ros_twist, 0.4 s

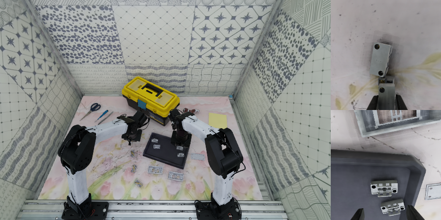R 309 -146 60, -1 0 -100, -24 -97 0, 48. L 370 136 39, 30 17 -94, -8 -97 -21, 20. Camera -109 -63 886, 63 0 -77, 0 -100 0

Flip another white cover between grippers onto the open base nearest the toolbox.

right_twist: {linear: {x: 0.014, y: 0.003, z: -0.043}, angular: {x: 0.00, y: 0.01, z: -0.02}}
right_gripper: {position: 0.048}
left_twist: {linear: {x: 0.002, y: 0.003, z: -0.005}, angular: {x: 0.00, y: -0.01, z: 0.00}}
left_gripper: {position: 0.008}
